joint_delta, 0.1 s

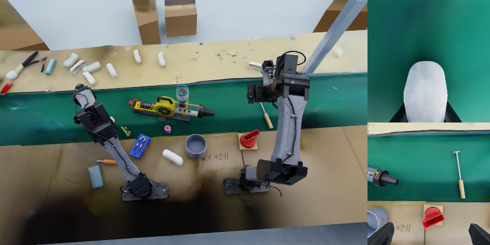R joints -13 76 100 -84 -6 -11, 278 -270 311, 50 1 -86, -1 -100 -1, 92. L joints 32 133 107 -64 0 -73, 377 468 7, -1 1 -100, 97 25 -1, 35. Camera -193 49 982, 48 -1 -88, -6 -100 -2

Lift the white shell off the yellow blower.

L504508489522509499465
